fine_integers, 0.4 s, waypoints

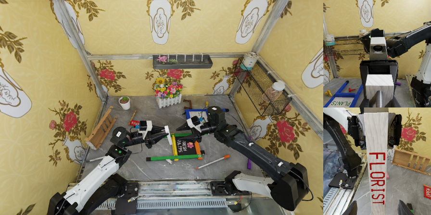R 181 -20 312, -13 98 -17, 99 15 6, 49. L 166 53 365, 13 -98 16, -98 -15 -9, 25. Camera -140 64 889, 65 0 -76, -1 -100 -1
18144,-2014,31250,-11847,-14454,-10741,4886,16610,5304,36534,11428,-10976,14617,2462

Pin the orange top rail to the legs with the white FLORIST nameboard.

17937,133,31253,-11596,-14462,-10921,4960,16610,5304,36534,11423,-10976,14625,0
